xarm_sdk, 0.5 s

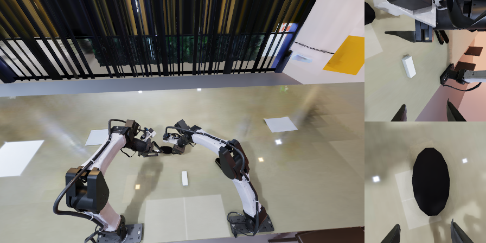R 408 44 71, 13 49 -86, 97 -26 0, 54. L 309 125 203, -5 -79 -61, -15 -60 79, 43. Camera -79 22 861, 67 -4 -74, -6 -100 0
right.set_servo_cartesian([408.0, 44.5, 70.8, 179.8, -30.3, 75.1])
right.set_gripper_position(501)
left.set_servo_cartesian([308.6, 124.8, 202.9, 127.9, -4.9, -7.8])
left.set_gripper_position(400)

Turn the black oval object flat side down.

right.set_servo_cartesian([414.1, 49.2, 80.3, 181.0, -32.9, 76.7])
right.set_gripper_position(503)
left.set_gripper_position(410)
